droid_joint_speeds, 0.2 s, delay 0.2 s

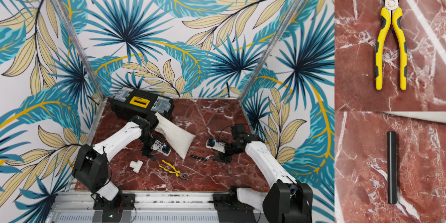R joints -1 69 47 -60 -29 -73, 210 -225 107, 12 48 -87, 97 -26 -1, 56. L joints -31 91 72 -69 30 88, 199 84 133, -24 -43 -87, -87 49 -1, 74. Camera -104 48 868, 63 -1 -78, 0 -100 2

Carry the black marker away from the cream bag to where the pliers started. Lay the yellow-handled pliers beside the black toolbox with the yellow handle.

[0.42, 0.36, -0.34, 0.75, 0.09, 0.40, 0.50, -0.47, 0.21, -0.44, 0.86, -0.05, -0.52, 0.20]
